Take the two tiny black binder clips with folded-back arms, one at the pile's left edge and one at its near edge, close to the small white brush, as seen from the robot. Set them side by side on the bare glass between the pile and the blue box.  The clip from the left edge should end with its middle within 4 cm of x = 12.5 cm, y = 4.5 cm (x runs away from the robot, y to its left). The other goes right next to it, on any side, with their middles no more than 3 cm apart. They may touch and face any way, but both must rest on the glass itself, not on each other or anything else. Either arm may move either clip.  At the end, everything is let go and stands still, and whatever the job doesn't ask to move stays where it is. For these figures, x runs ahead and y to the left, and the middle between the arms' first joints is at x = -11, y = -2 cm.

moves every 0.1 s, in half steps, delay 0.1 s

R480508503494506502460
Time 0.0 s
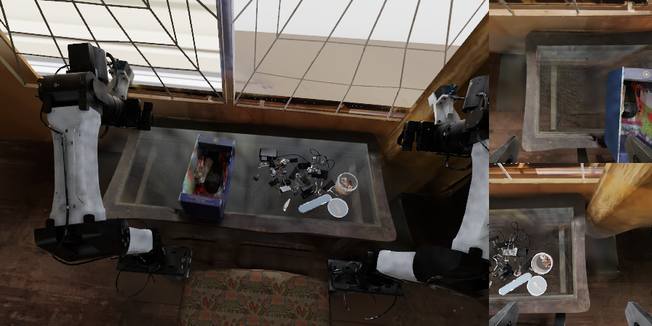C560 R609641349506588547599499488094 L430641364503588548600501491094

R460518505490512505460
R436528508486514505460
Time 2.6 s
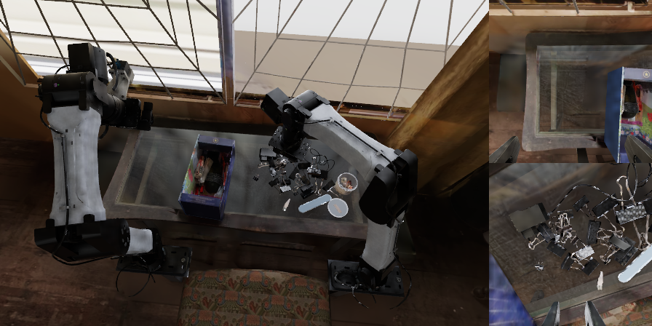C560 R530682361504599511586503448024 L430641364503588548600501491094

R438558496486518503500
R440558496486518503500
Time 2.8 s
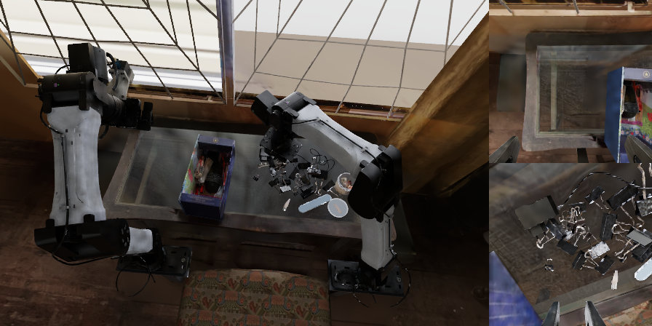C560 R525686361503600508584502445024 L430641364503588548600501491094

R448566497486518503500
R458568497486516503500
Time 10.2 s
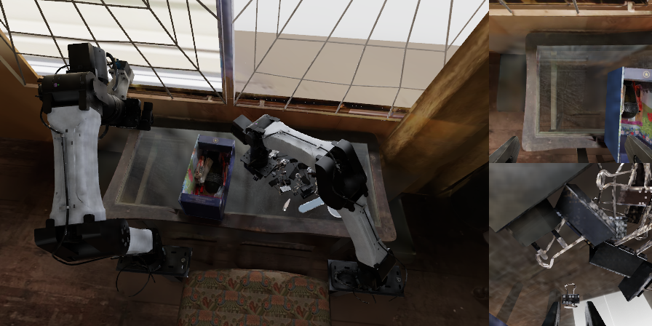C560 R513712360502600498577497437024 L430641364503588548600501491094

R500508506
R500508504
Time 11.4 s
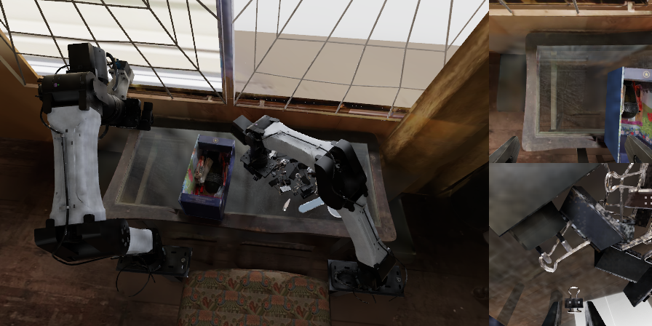C560 R513713361501600499577499437024 L430641364503588548600501491094

hold
R502502500500500500482
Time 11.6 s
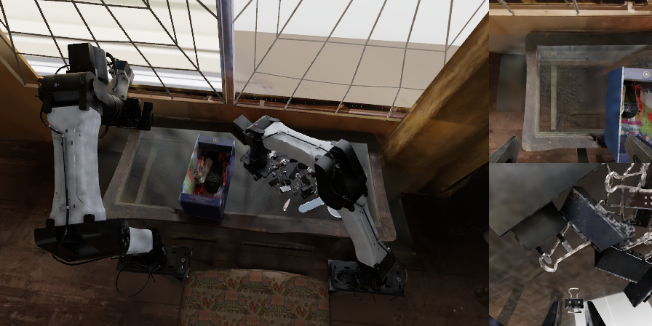C560 R513713361501600499577499437024 L430641364503588548600501491094

R502500500500500500482
R502500502500500500493
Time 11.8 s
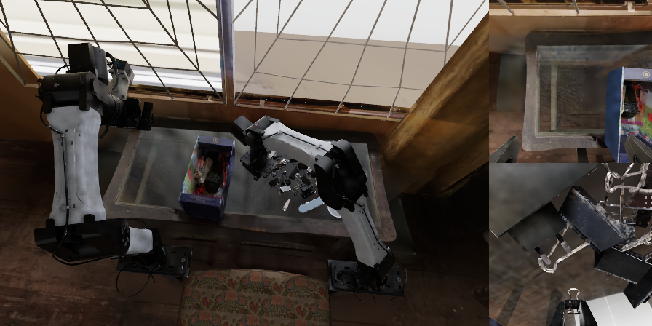C560 R513713361501600499577498437009 L430641364503588548600501491094

hold
hold
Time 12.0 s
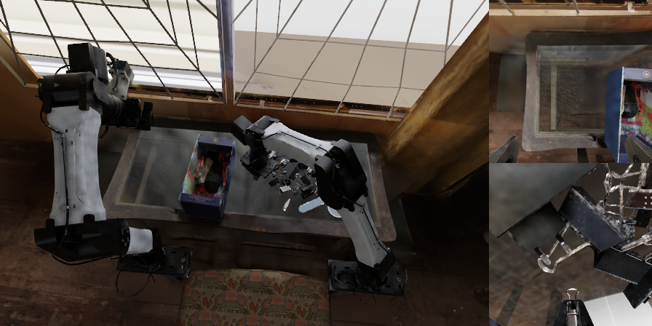C560 R513713361501600499577498437009 L430641364503588548600501491094

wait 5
R500478500
R500456500
R493446482500484500500
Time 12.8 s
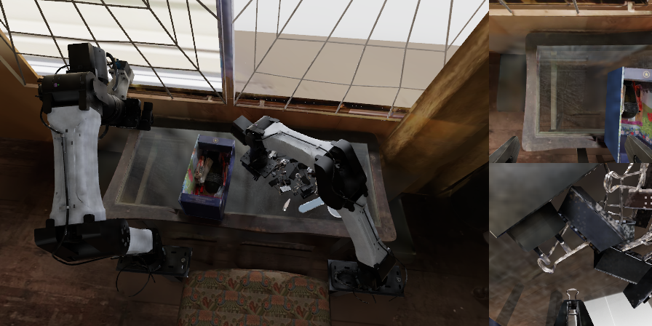C560 R513712361501600498577498437009 L430641364503588548600501491094

R486444467502468502500
R482456445500454500500
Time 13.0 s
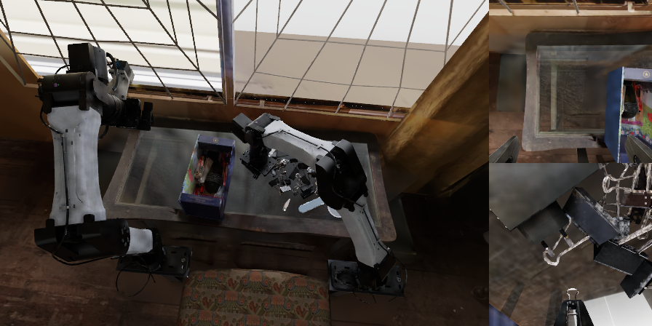C560 R513710360502600498580497440009 L430641364503588548600501491094

R475456431502446502500
R472462434502444506500
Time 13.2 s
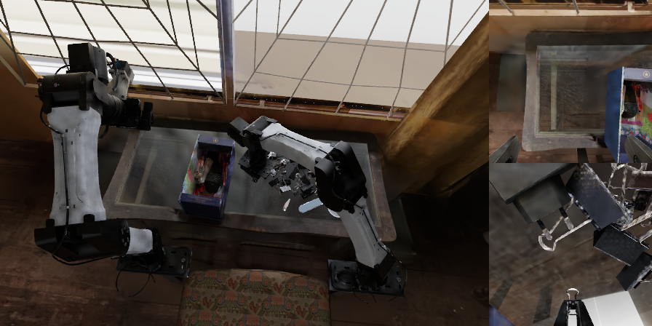C560 R511710355504600497587495450009 L430641364503588548600501491094

R474468446504448506500
R478472465507460508500
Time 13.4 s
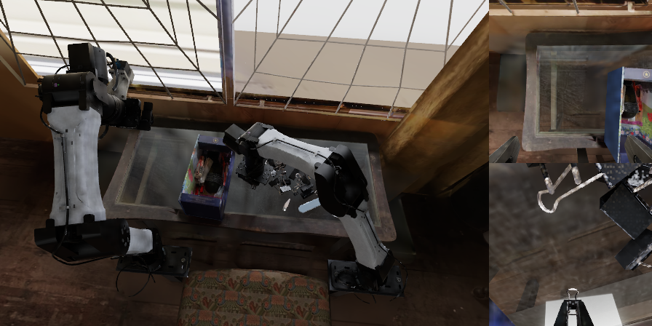C560 R510710349505600496593494462009 L430641364503588548600501491094

R481482485507474510500
R484486499507486510500
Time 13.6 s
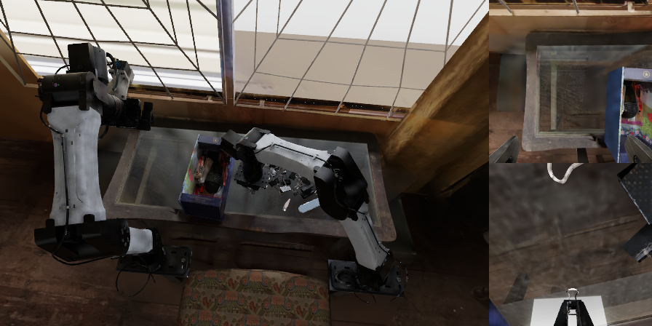C560 R509711346505600496595494470009 L430641364503588548600501491094

R484488507507492510500
R485488509507494510500
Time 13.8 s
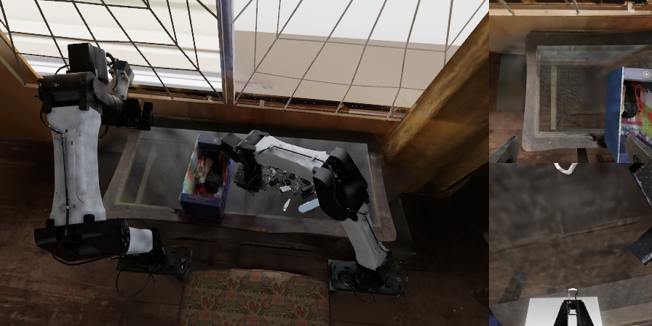C560 R509712347505600497596495471009 L430641364503588548600501491094

R486492507507496508500
R490496505505496508500
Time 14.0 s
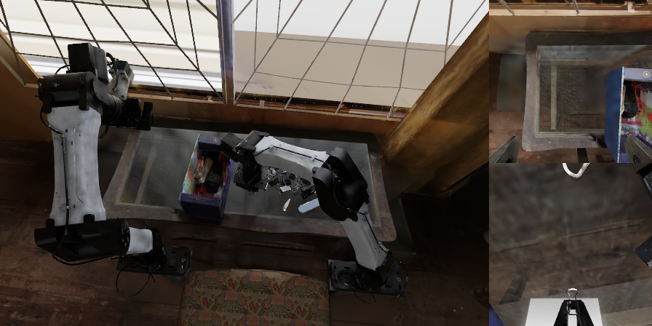C560 R508713347504600498596496472009 L430641364503588548600501491094

R490500505504496506500
R490502503504496506500
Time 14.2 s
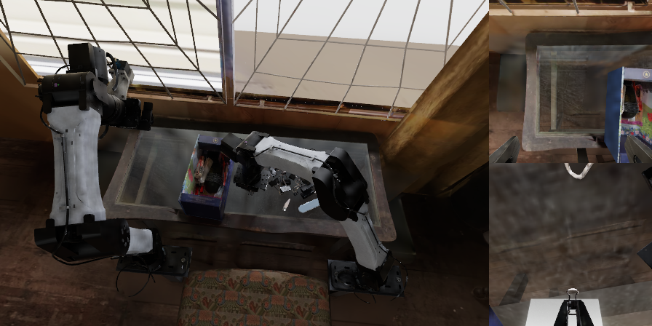C560 R508713347503600498596496472009 L430641364503588548600501491094

R490502503502496506500
R490502503502498506500
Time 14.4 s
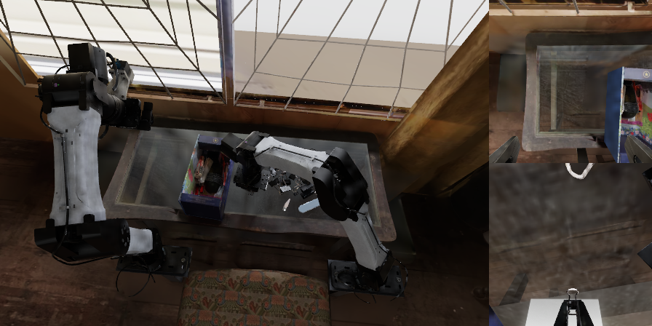C560 R508713347503600498596497472009 L430641364503588548600501491094

R490502503502498506500
R490500503502498506500
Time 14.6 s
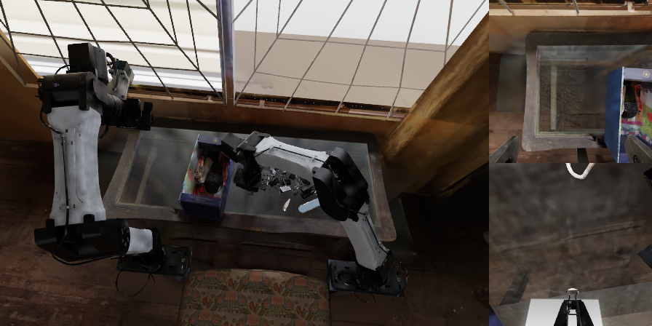C560 R508713347503600498596497472009 L430641364503588548600501491094

R490500503502498504500
R492500503
R490500503502498506500
R490500503502498506500
R490500503502498506519
R490500503502498504519
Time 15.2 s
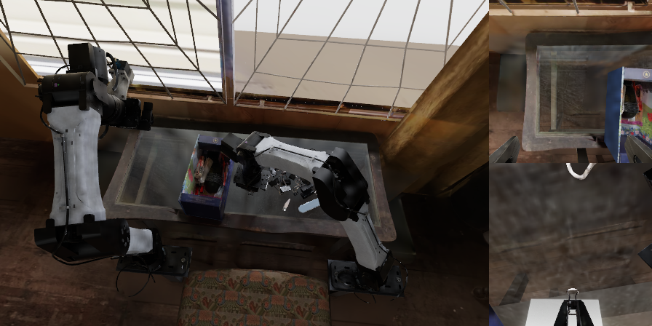C560 R508713347503600499596497472015 L430641364503588548600501491094

R492500503502498504512
R494496500
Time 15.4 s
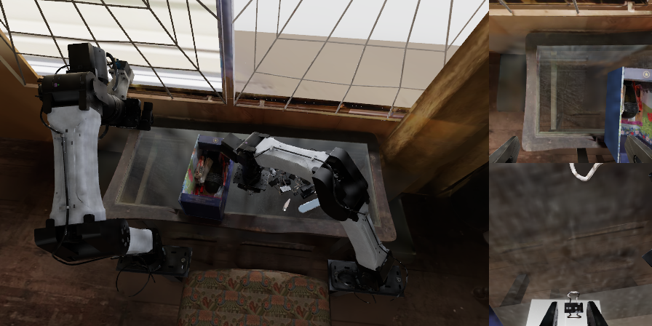C560 R508714348502600499596498472027 L430641364503588548600501491094

R496496498
R498496498
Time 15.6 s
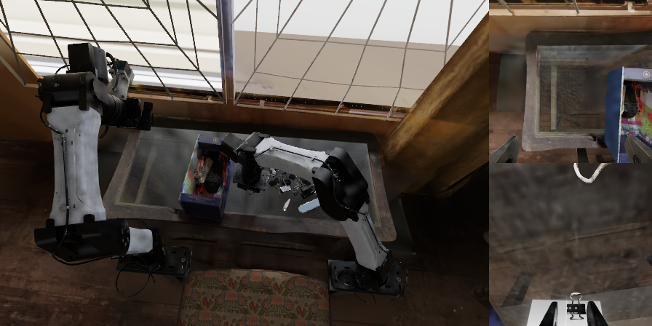C560 R507714348502600499596498472027 L430641364503588548600501491094

R496462498
R496428498
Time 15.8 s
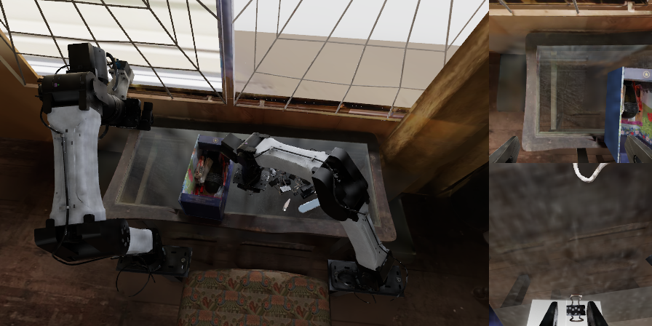C560 R508714348502600499596498472027 L430641364503588548600501491094

R504418498500484502489
R514420495500468502489
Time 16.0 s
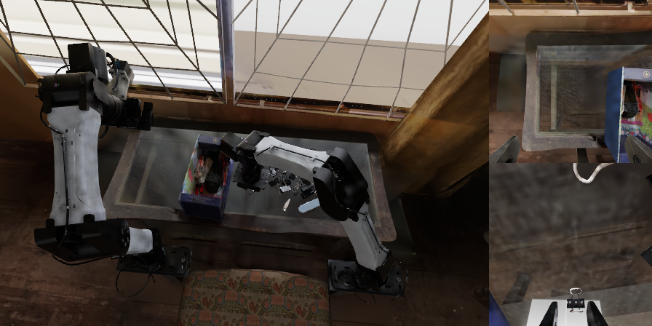C560 R507710349501600500596499473023 L430641364503588548600501491094

R547430487500458500493
R569430487500452502500
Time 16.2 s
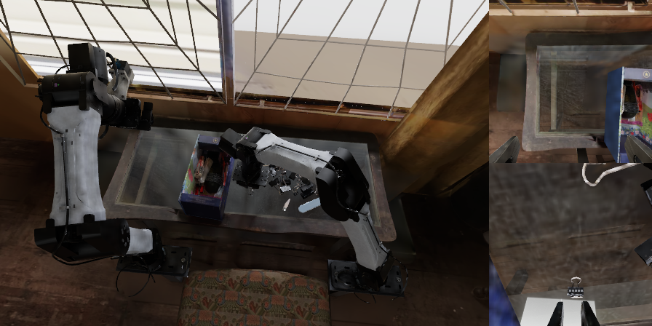C560 R508708347502600499598498483017 L430641364503588548600501491094

R560438492500464504500
R566446498502462504500
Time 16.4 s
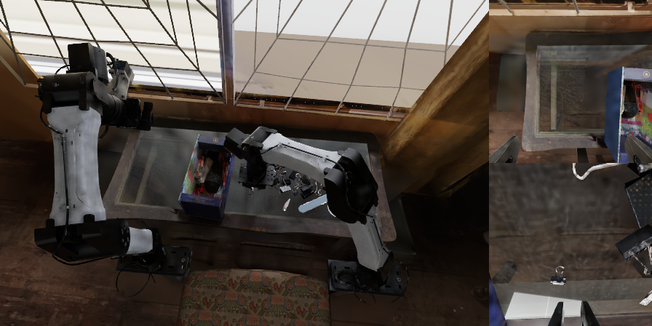C560 R515704346503600498600497492016 L430641364503588548600501491094

R568458495502458506500
R556468492502464504500
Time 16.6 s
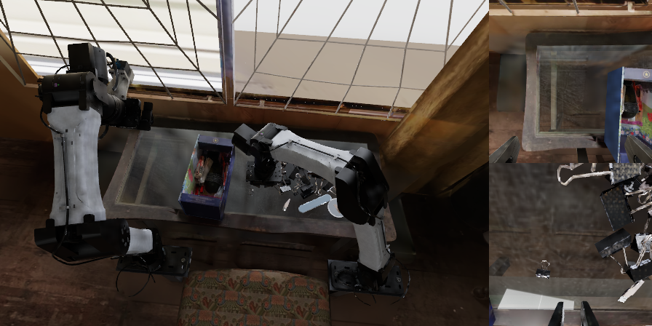C560 R520703345504600497600496501016 L430641364503588548600501491094

R556464500505462508500
R558466502507458510500
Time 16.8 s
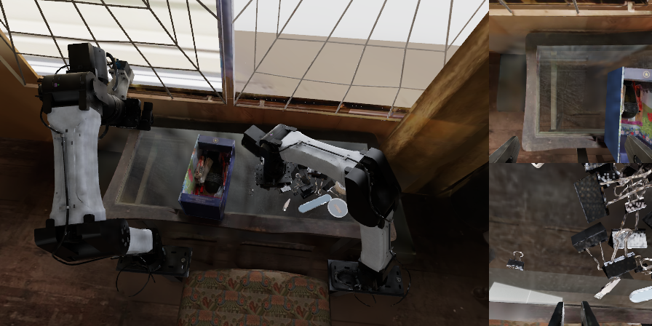C560 R525702345504600497600497509016 L430641364503588548600501491094

R550470501505466508500
R554470502507462508500
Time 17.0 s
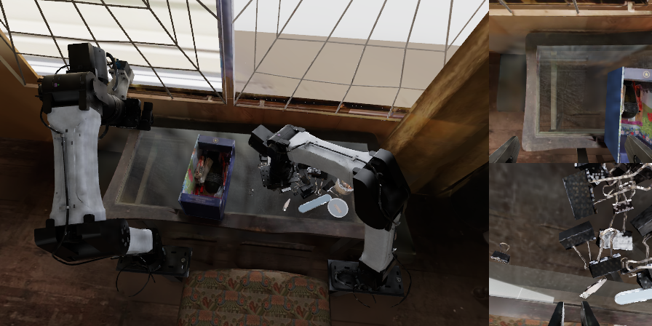C560 R531702343504600496598497517016 L430641364503588548600501491094

R556476504507458510500
R548480499505464508500
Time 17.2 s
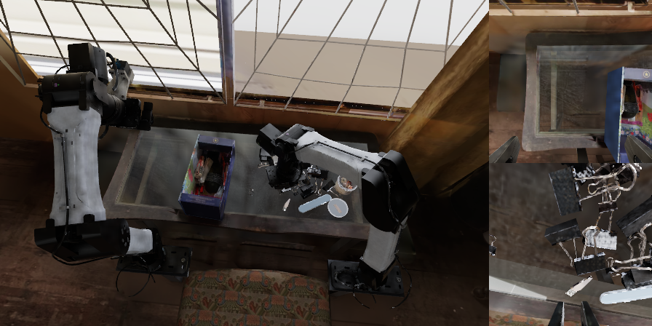C560 R535702343503600497597497526016 L430641364503588548600501491094

R546484503507466508500
R536488506507464508500
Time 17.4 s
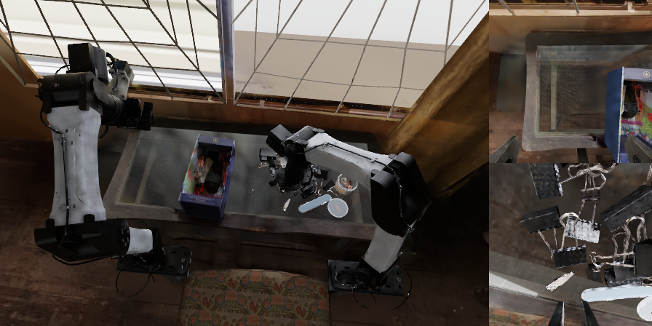C560 R540702343503600497595498532016 L430641364503588548600501491094

R540494501507464508500
R526488506507474508500
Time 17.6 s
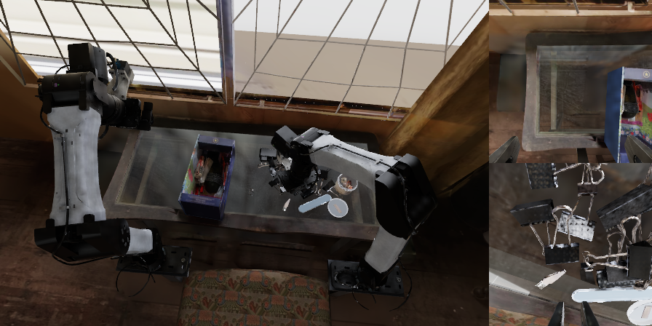C560 R544703342504600496592498540016 L430641364503588548600501491094

R509494509509482507500
R495498512509490507500
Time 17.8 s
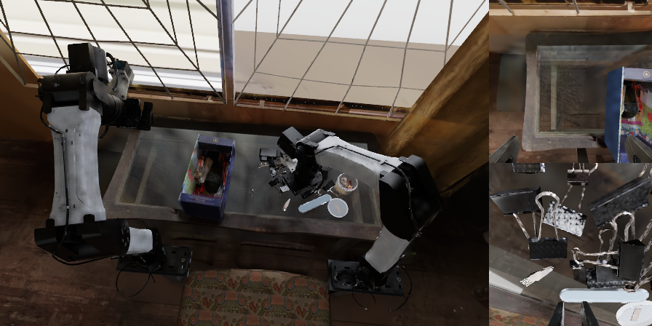C560 R546704342503600497590498544016 L430641364503588548600501491094

R493504511507494508500
R491504511507496508500
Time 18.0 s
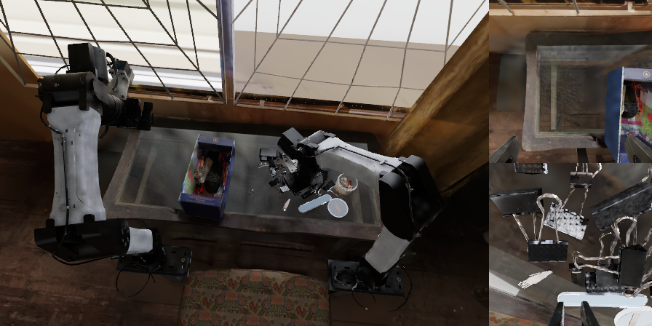C560 R546705343503600498589498546016 L430641364503588548600501491094

R493504511504498506500
R493506509502498506500
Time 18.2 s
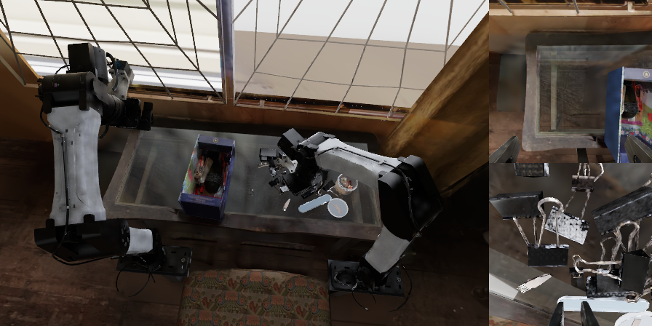C560 R546706343502600499589499546016 L430641364503588548600501491094

R495508508
R494512506
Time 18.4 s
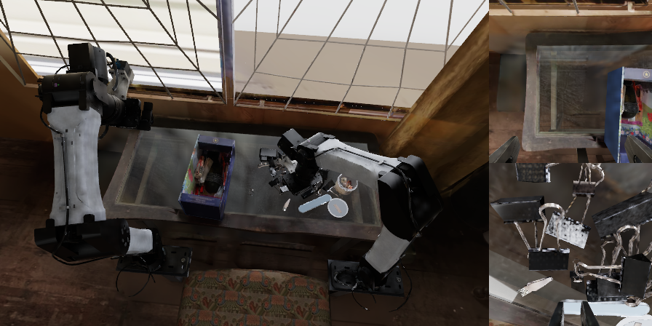C560 R545707344502600500588499547016 L430641364503588548600501491094

R496510504
R496504504
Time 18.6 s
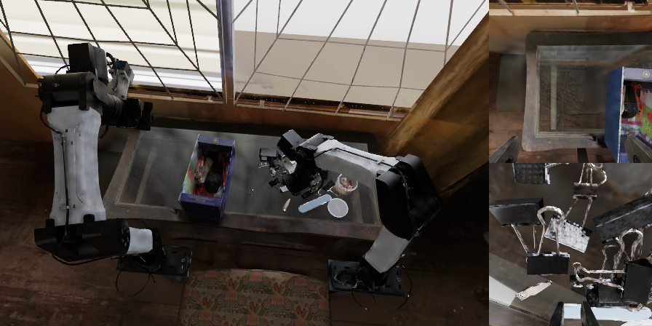C560 R545708344502600499588499547016 L430641364503588548600501491094

R496498502
R498496502
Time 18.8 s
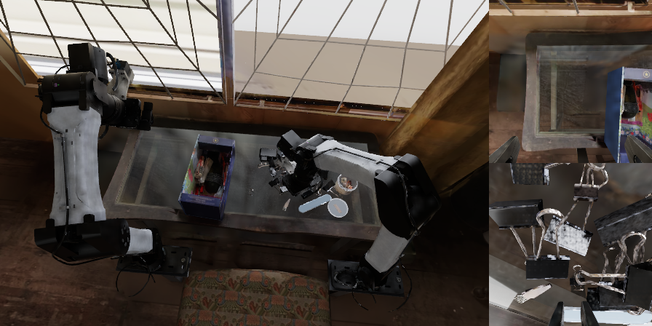C560 R545709344501600500588499547016 L430641364503588548600501491094

R498496500
R498496500
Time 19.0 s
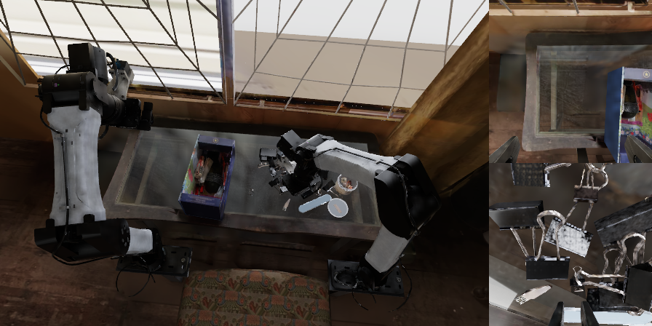C560 R545709344501600500588499547016 L430641364503588548600501491094

R498496500
R498496500
R498496500
R498496500
R498496500
R498496500
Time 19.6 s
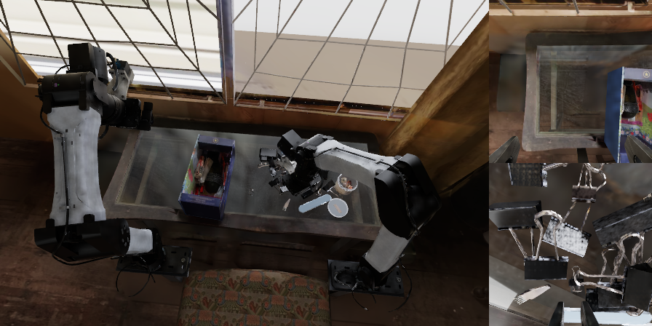C560 R545709344501600500588499547016 L430641364503588548600501491094

R498496500
R496496500
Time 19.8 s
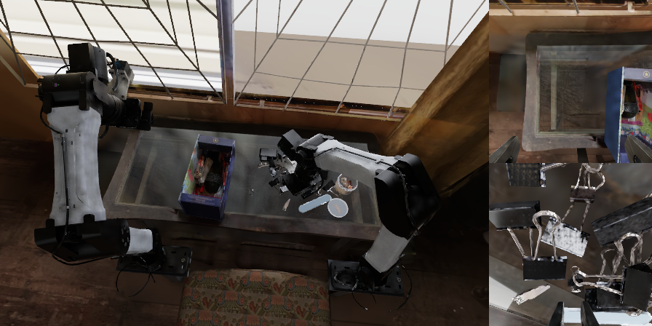C560 R545709344501600500588499547016 L430641364503588548600501491094

R496496500
R496496500
R498496500
R498496500
R498496500
R498496500
R498496500
R498496500
R498496500
R498496500
R498496500
R500500504
R501506510
R501506510
R501512510
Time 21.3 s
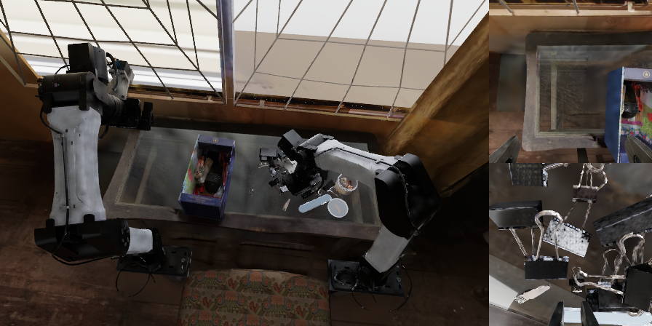C560 R545709344501600499588500547016 L430641364503588548600501491094

R501518508
R500520506
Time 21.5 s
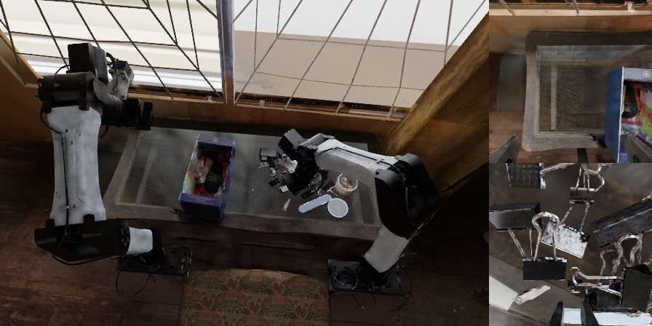C560 R545709345500600500588500547016 L430641364503588548600501491094

R502522504
R504526500
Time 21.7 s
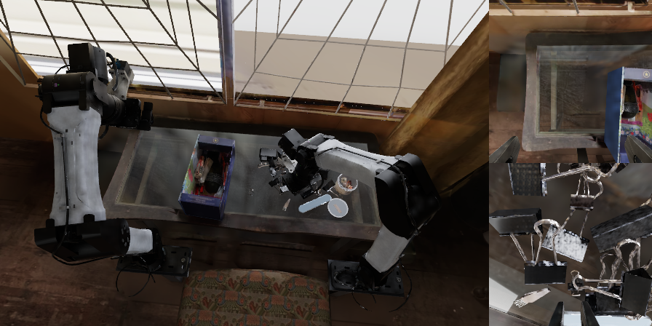C560 R545709346499600501588500547016 L430641364503588548600501491094

R504524500
R506522498
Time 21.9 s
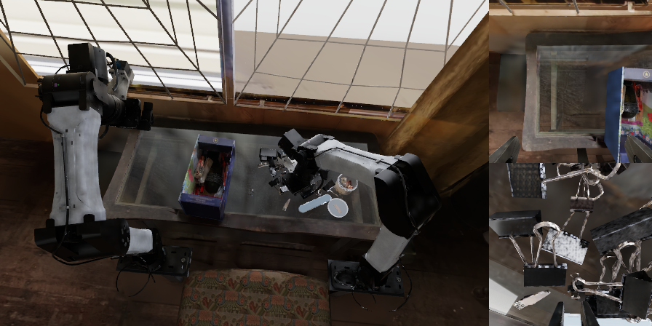C560 R545710346500600501588500547016 L430641364503588548600501491094

R506518498
R506518498
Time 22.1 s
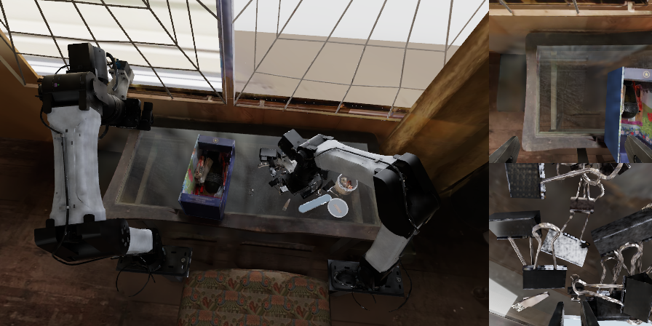C560 R545710346499600501588500547016 L430641364503588548600501491094

R506516498
R506516498
R504516498
R504516498
R504516498
R504516498
R506516498
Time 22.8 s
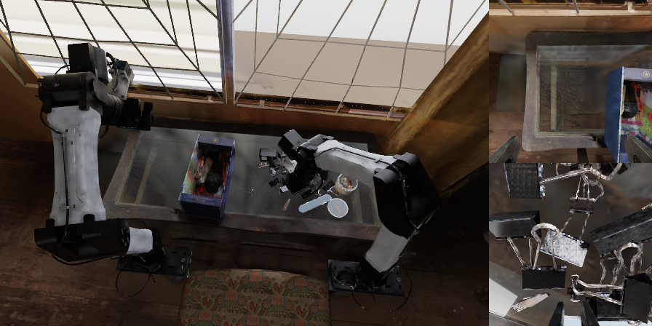C560 R545710346500600501588500547016 L430641364503588548600501491094

R504514498
R504510498
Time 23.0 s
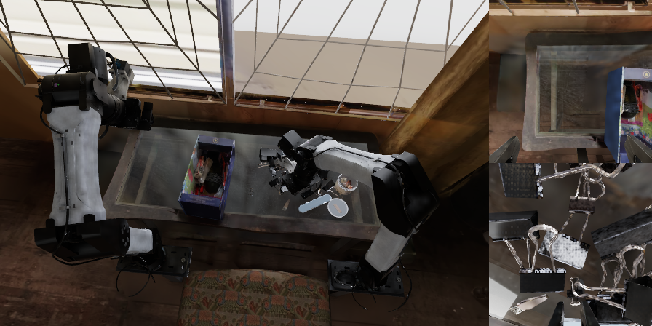C560 R545711346500600500588500547016 L430641364503588548600501491094

R502506498
R502506498
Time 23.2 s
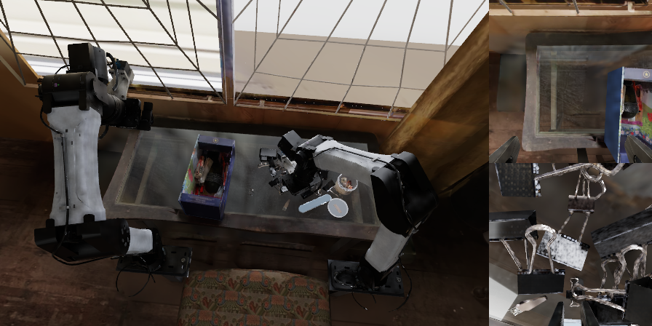C560 R545711346500600500588500547016 L430641364503588548600501491094

R502506498
R502504498
R502504498
R502504498
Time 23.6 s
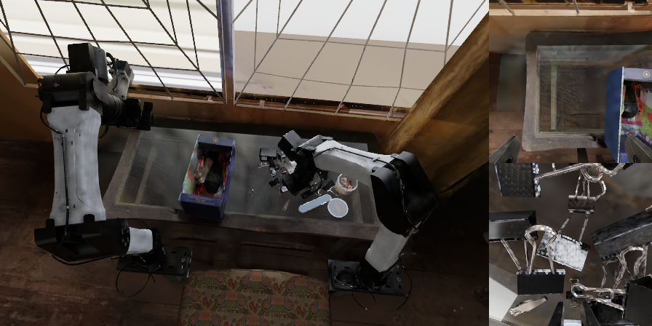C560 R545711346500600500588500547016 L430641364503588548600501491094

R502504498
R502504498
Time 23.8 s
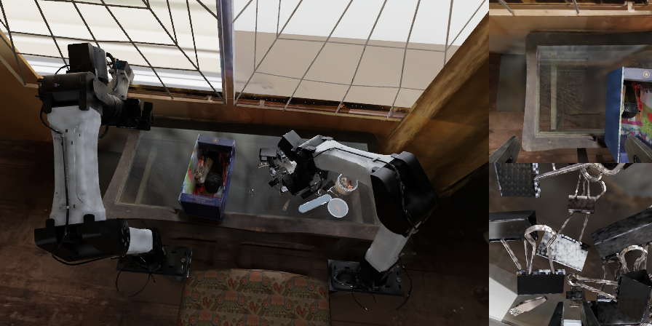C560 R545711346500600500588500547016 L430641364503588548600501491094

R502504498
hold
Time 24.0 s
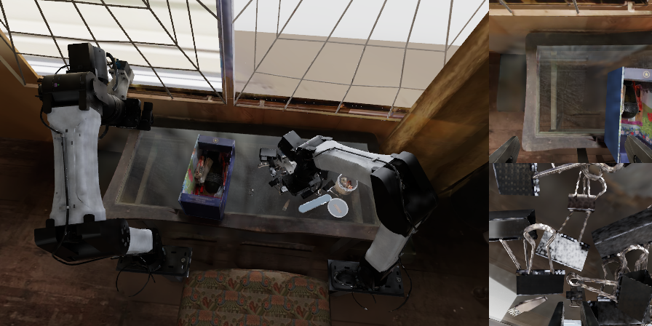C560 R545712345500600500588500547016 L430641364503588548600501491094

hold
hold
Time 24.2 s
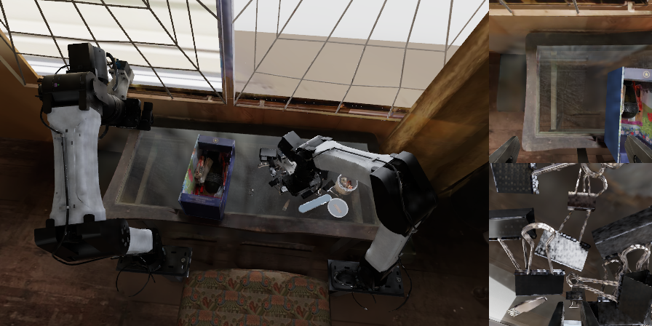C560 R545712345500600500588500547016 L430641364503588548600501491094

hold
R498500504502500500500
R499500508504502502500
R499500508
R498500506
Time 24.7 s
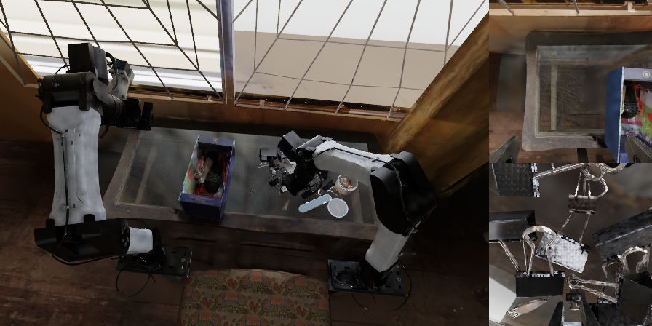C560 R545712346500600501588500547016 L430641364503588548600501491094

R498498504
R500498504
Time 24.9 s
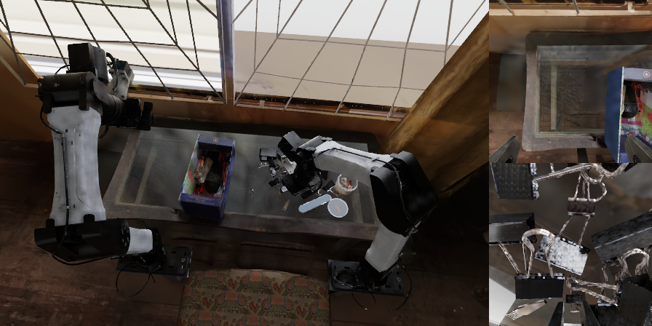C560 R545712346500600501588500547016 L430641364503588548600501491094

hold
hold
R500498502500500500489
